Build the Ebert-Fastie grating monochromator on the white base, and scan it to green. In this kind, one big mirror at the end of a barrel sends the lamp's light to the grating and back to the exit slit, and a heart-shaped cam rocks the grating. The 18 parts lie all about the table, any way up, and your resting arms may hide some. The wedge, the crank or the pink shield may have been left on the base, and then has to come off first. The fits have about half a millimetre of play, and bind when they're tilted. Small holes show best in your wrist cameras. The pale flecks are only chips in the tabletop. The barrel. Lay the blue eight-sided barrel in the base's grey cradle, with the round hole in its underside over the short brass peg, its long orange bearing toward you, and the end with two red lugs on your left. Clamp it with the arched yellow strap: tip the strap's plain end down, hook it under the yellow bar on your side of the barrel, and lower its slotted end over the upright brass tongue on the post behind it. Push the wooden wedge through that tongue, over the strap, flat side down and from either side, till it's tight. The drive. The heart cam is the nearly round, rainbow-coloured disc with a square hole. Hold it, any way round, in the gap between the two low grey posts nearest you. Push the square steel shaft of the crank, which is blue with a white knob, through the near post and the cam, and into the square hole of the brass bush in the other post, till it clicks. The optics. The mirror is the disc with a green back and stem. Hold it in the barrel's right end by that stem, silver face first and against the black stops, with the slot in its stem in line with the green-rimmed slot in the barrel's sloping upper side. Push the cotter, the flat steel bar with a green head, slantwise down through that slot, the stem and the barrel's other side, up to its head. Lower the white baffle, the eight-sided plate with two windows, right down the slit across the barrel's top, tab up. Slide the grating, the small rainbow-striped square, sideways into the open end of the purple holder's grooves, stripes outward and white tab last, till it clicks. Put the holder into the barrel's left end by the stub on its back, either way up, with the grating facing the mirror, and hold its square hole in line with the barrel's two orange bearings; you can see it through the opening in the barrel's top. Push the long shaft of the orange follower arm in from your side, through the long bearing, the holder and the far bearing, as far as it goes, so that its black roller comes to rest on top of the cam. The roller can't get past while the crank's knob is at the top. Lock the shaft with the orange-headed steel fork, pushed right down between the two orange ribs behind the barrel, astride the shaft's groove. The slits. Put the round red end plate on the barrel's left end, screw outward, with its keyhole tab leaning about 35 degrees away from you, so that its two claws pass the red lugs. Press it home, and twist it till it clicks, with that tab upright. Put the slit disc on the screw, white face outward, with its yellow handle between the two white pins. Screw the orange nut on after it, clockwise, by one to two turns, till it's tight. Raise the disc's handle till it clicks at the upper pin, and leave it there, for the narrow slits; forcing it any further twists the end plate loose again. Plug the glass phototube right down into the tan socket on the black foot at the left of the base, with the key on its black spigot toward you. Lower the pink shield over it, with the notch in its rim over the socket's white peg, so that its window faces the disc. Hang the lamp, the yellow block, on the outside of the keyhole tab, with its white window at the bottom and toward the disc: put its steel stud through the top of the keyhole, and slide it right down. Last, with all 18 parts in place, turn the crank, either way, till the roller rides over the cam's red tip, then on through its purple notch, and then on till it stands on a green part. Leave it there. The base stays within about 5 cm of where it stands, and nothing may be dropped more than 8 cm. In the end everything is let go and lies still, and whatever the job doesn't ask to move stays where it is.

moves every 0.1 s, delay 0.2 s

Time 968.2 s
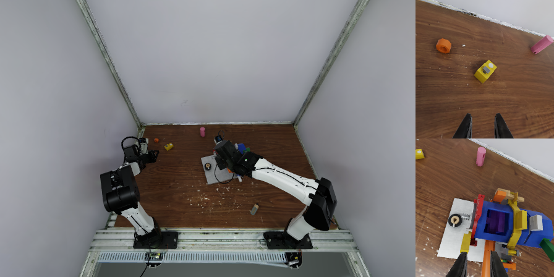C550 R516675366486568572592482536026 L419707395530554579594467487026

L469506525508502519500
L470506528508502518500
L477512530507502515500
L484514529506501512500
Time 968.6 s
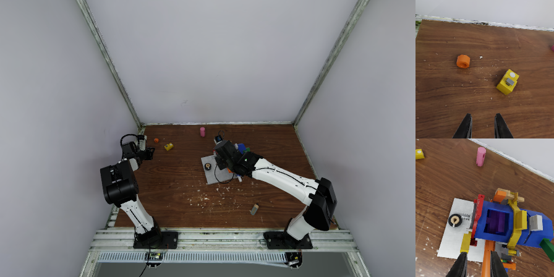C550 R516675366486568572592482536026 L411709403523553582597484484026

L490514527505501510500
L493512523504500508500
L497507518504501506500
L499505516504501505500
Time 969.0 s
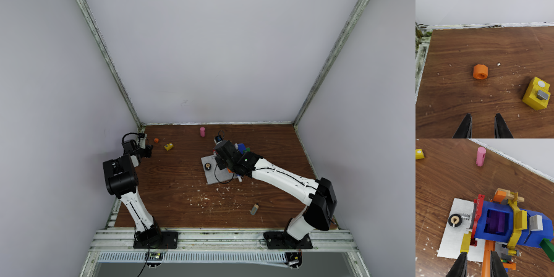C550 R516675366486568572592482536026 L405715412517552584598495483026

L499505513503501503500
L500505511
L502505510
L502505508
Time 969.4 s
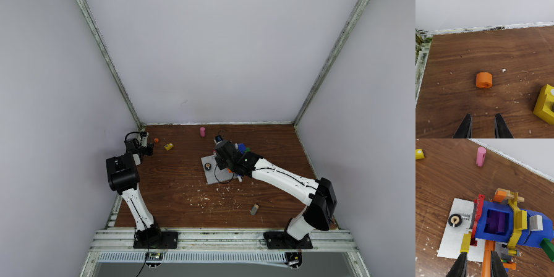C550 R516675366486568572592482536026 L405717417516551585598499482026

L502506508
L501507508
L501506506
L501504504
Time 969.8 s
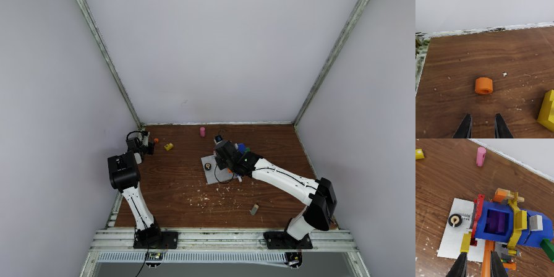C550 R516675366486568572592482536026 L405718420516550585598500482026

L500502501
hold
L500502500
L500502500
L500502501
L500502500
L500502500
L500502500
L500502500
L500502500
L500502500
L500503500
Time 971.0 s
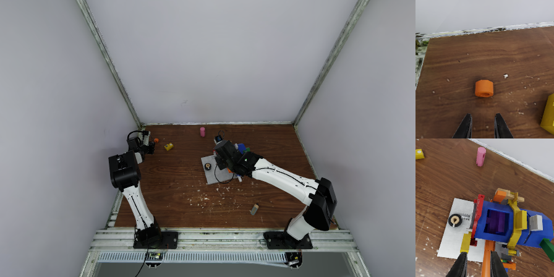C550 R516675366486568572592482536026 L406718421515550585598501482026

L500502499
hold
hold
hold
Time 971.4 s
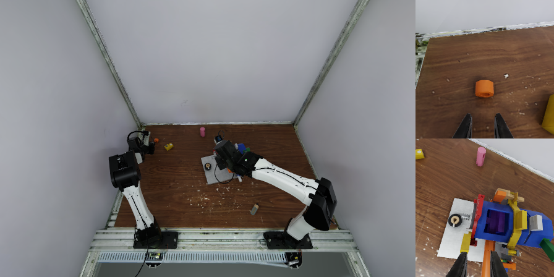C550 R516675366486568572592482536026 L406719421515550585598501482026

L502505506500500500525
L504509512500500500525
L505512517500500500513
L505511518
L503506514
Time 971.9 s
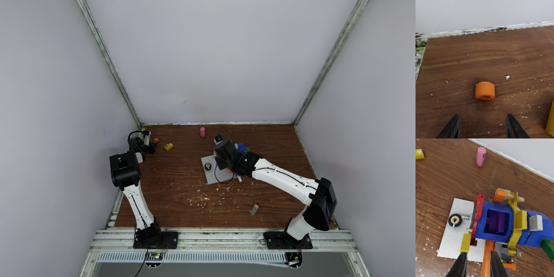C550 R516675366486568572592482536026 L406721423516550585598501481050

L501503511
L500503509
L501504510
L501505509
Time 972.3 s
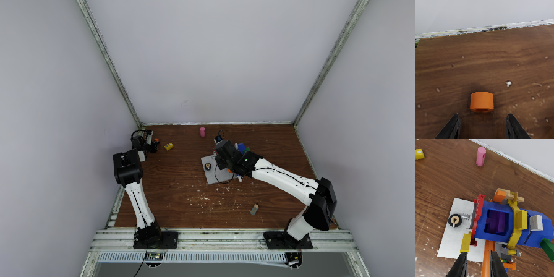C550 R516675366486568572592482536026 L407724427516550585598501481051

L502504507
L501503507
L501504508
L501504507
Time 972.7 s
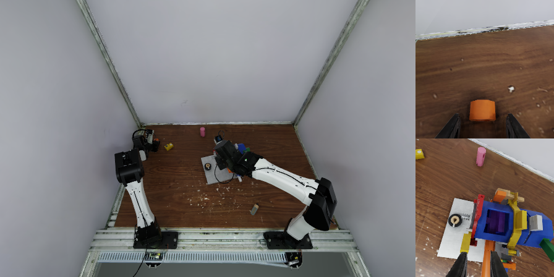C550 R516675366486568572592482536026 L408725430516550585598502481051

L501504504
L501503501
hold
hold
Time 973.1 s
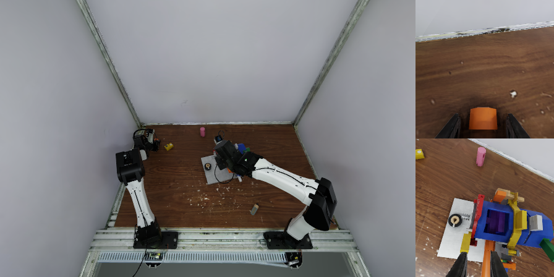C550 R516675366486568572592482536026 L408725432516549586598502481051

hold
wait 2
L501502500
L501503499
L500503499
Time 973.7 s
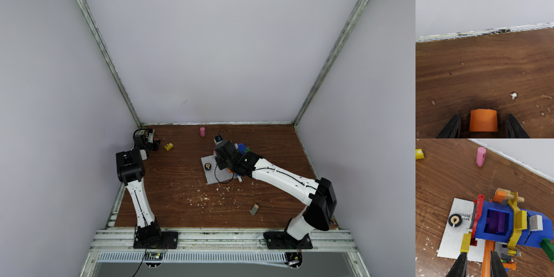C550 R516675366486568572592482536026 L408725432515549586598502482051

L500503499
L500503499
L500502499
L500502499
L500502499
hold
L500502498
L500501499499501499464
L500501499499501500464
L500501499499500500480
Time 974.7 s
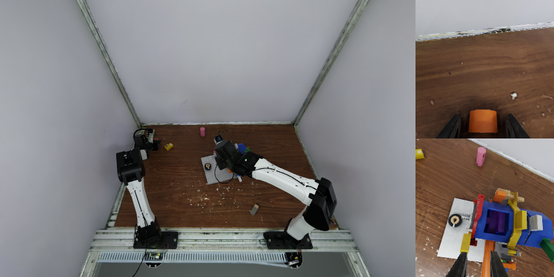C550 R516675366486568572592482536026 L408726432515549586598501482042

L500501499500500500489
L500500499500501500489
L500500499500501500489
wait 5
R502497491497495498500 L500492499
R505495483493489497500 L501483499
R507497477489483496500 L501474499
